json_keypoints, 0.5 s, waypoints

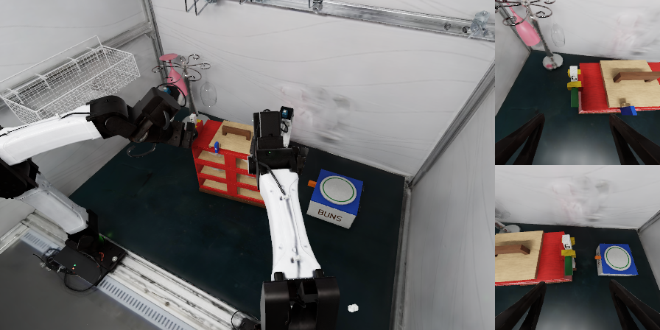R 372 -149 306, 79 8 -61, 11 -99 0, 93. L 326 149 304, 77 8 -63, 12 -99 2, 93. Camera -134 -299 817, 61 30 -73, 44 -90 0
{"right": {"points": [277.6, -159.2, 379.3, 366.5, -93.2, 306.3, 378.4, -205.4, 306.5]}, "left": {"points": [233.9, 139.0, 380.4, 333.1, 92.8, 305.6, 319.3, 204.8, 303.1]}}

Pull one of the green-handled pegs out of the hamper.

{"right": {"points": [275.3, -147.2, 384.3, 358.6, -77.7, 308.1, 375.4, -189.2, 308.1]}, "left": {"points": [232.7, 134.8, 385.0, 331.6, 93.6, 306.8, 314.5, 205.1, 307.8]}}
